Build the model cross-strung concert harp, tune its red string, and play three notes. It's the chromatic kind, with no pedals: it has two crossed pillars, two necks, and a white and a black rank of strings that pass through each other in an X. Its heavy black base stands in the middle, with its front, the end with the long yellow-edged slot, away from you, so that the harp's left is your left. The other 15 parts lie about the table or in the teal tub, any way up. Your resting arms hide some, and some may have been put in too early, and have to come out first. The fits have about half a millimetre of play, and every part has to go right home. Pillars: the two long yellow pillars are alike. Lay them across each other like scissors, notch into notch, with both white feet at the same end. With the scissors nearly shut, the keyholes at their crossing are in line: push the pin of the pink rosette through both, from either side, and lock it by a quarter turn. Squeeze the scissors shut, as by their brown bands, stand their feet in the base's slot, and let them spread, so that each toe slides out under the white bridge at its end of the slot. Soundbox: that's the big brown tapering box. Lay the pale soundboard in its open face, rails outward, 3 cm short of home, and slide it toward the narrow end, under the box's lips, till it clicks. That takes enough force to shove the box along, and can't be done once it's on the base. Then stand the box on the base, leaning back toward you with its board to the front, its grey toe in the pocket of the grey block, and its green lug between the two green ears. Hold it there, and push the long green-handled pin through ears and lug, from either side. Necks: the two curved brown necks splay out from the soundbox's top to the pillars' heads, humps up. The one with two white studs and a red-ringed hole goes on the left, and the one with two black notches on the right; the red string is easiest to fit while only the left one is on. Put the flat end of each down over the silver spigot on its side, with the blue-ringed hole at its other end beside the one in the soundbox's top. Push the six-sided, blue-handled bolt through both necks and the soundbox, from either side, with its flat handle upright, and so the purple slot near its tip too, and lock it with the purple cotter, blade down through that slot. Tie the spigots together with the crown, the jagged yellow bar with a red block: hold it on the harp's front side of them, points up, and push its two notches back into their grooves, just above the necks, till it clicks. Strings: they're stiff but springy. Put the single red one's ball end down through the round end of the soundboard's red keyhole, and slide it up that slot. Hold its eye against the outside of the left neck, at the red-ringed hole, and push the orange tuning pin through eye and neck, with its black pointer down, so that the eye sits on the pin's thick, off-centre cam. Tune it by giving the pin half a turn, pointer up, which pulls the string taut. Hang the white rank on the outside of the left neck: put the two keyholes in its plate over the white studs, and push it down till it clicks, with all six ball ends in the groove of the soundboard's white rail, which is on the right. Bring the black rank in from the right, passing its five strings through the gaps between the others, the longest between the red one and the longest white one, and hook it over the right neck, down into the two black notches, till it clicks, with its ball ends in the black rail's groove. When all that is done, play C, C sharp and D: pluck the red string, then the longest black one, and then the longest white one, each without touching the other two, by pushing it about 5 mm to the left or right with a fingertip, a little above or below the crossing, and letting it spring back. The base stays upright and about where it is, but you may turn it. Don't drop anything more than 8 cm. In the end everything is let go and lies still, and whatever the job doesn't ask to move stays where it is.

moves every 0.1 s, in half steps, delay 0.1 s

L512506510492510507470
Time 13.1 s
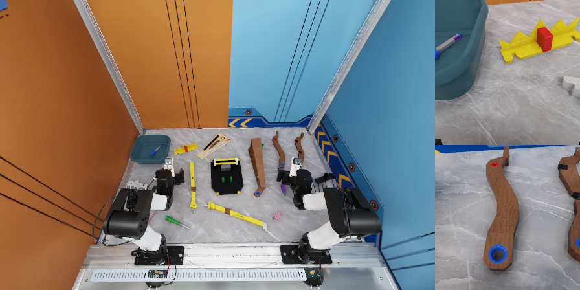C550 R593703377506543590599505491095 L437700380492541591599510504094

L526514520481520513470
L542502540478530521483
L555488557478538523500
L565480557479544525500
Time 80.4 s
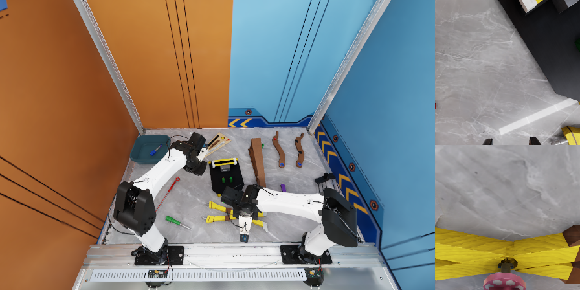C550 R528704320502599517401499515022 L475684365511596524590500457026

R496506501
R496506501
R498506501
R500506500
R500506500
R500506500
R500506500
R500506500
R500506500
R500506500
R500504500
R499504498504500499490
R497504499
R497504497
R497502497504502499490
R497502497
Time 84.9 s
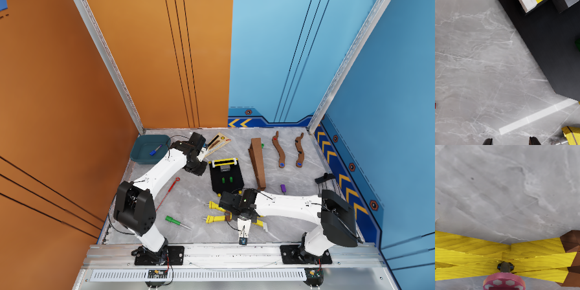C550 R527704319504597522401501514021 L475684365511596524590500457026

R502510499
R503506501
R503506501
R503506501
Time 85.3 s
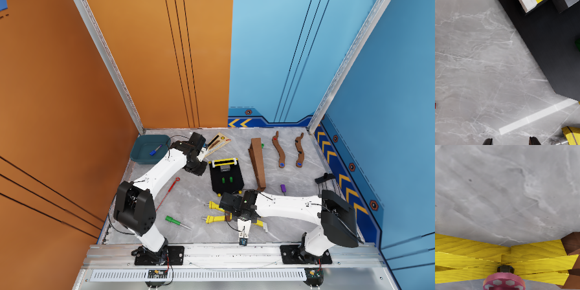C550 R527705319503597523401500514021 L475684365511596524590500457026

R502506499
R503506501
R503506501
R503506501
R503506501
R502506499
R503506501
R502504499497510499490
R501504497497518499490
R501504497497508499490
R503504497499494498490
R503504497499480496490
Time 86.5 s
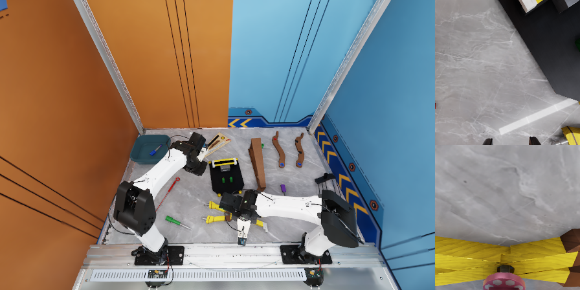C550 R527705319503597523402499518021 L475684365511596524590500457026

R503504497499472496490
R503504497497486497490
R503504497497502497490
R503504497497506497490
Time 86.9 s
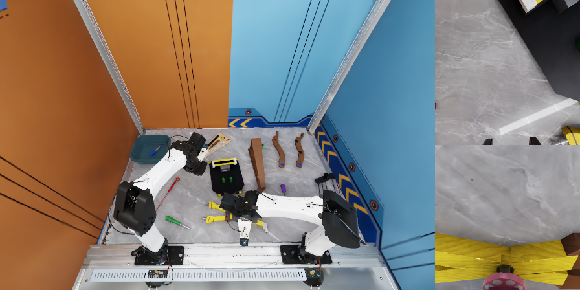C550 R527705319502597523401499511021 L475684365511596524590500457026

R501504497497506497490
R501504497
R503504497
R503504497
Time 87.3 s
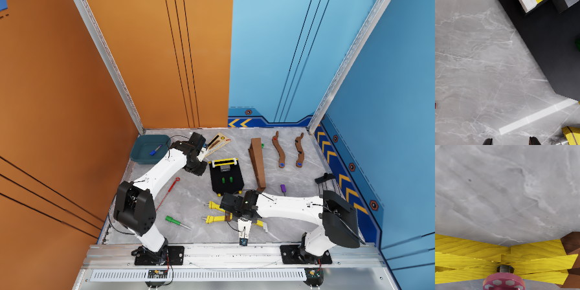C550 R527705319502597523401499513021 L475684365511596524590500457026

R501504497
R501504497
R501504497
R503504497
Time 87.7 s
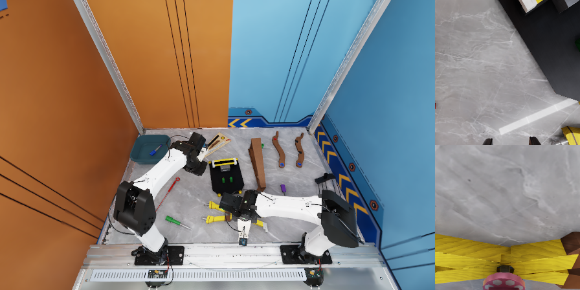C550 R527705319503597523401499514021 L475684365511596524590500457026

R503504497
R501504497
R501504497
hold
R503498497
R505492496
R504488499
R501486502
R501486502
R501486502
R500486500
R500486500
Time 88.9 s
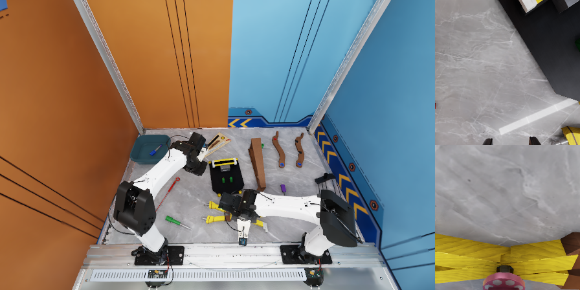C550 R527705319503597522401500514021 L475684365511596524590500457026

R500486500
R501486504
R499488504
R500490506
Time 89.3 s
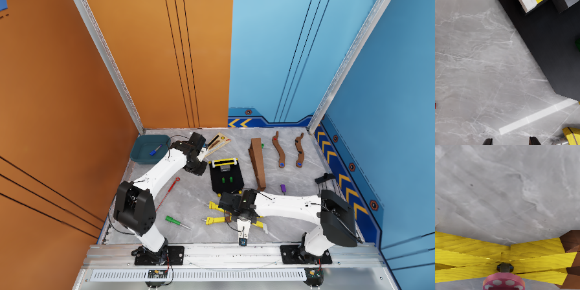C550 R527704318503598521401501514021 L475684365511596524590500457026

R499492504
R499494504
R499494504
R499494504
R499494504
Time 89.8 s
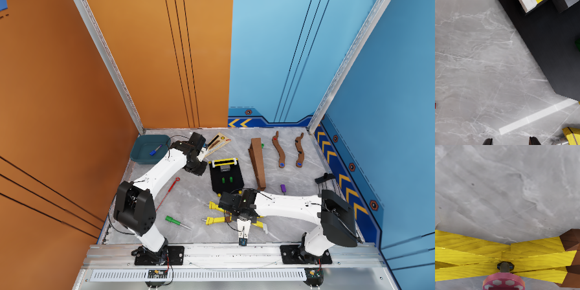C550 R527704318504598521401501514021 L475684365511596524590500457026

R499496504
hold
hold
hold
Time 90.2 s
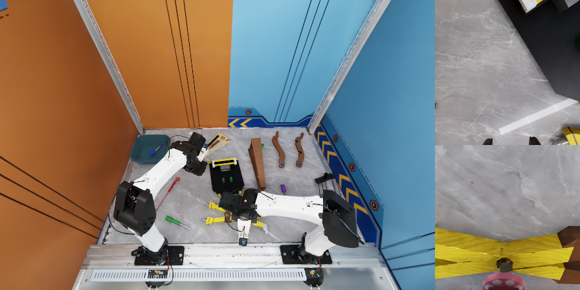C550 R527703318503598521401500514021 L475684365511596524590500457026

R501500502502498499490
R500502500503496501490
hold
hold
R502506495501496502490
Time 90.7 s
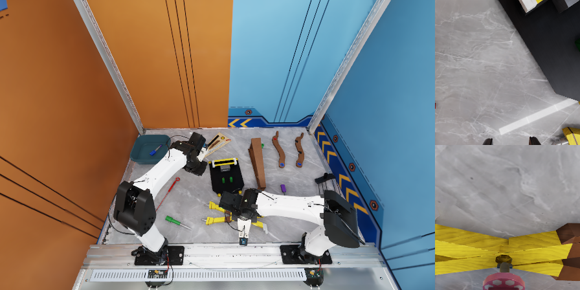C550 R527703319502598522401499513021 L475684365511596524590500457026

R502508495
R504508494500496500490
R505506496
R503504497
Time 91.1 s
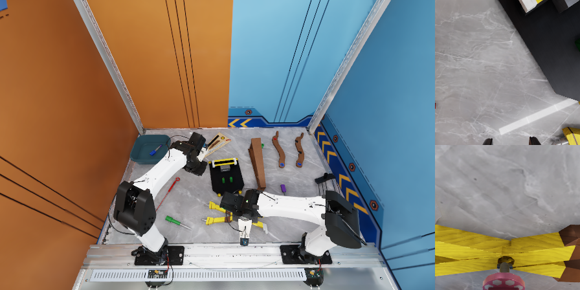C550 R528703318502597522401499511021 L475684365511596524590500457026

R503504497
R501502497
hold
hold
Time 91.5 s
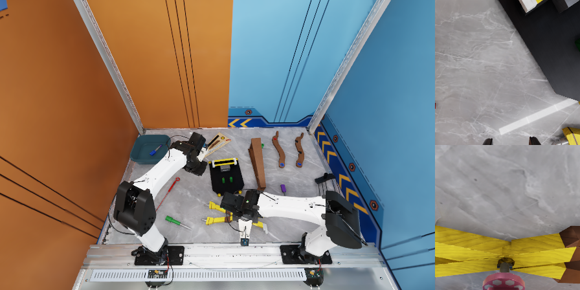C550 R527703318501597523401499511021 L475684365511596524590500457026

hold
hold
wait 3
R497504499501498502490
R494508500
